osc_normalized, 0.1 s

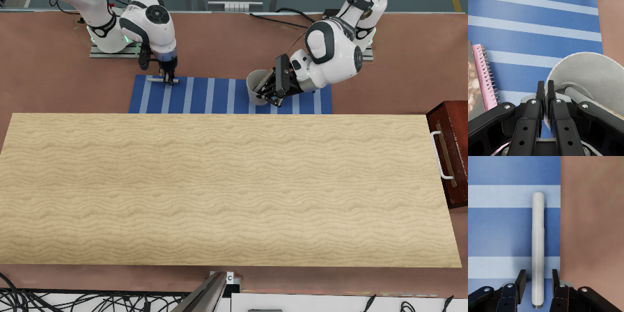R 191 -251 17, -1 -10 -99, -100 6 1, 35. L 342 113 147, -10 -71 -69, -99 0 14, 7. Camera 880 27 1034, -32 -1 -95, -1 100 -1

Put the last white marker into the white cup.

[0.000, 0.000, 0.000, 0.000, 0.000, 0.000, 0.27, 0.000, 0.000, 0.000, 0.000, 0.000, 0.000, 0.99]
